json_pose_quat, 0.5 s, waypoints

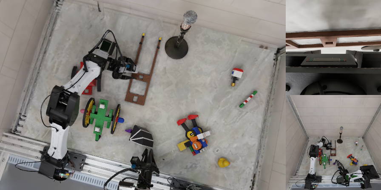R 133 -69 71, 92 6 -39, -25 84 -48, 22. L 473 82 45, 4 -84 -54, 100 1 6, 50. Camera 236 -15 1139, 13 3 -99, 24 -97 0
{"right": {"position": [0.133, -0.069, 0.071], "rotation": [0.539, -0.249, 0.794, -0.131], "gripper": 0.022}, "left": {"position": [0.473, 0.082, 0.045], "rotation": [0.360, 0.629, 0.612, -0.317], "gripper": 0.050}}

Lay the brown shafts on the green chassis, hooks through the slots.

{"right": {"position": [0.134, -0.071, 0.071], "rotation": [0.547, -0.259, 0.783, -0.142], "gripper": 0.021}, "left": {"position": [0.466, 0.066, 0.036], "rotation": [0.350, 0.615, 0.610, -0.355], "gripper": 0.051}}
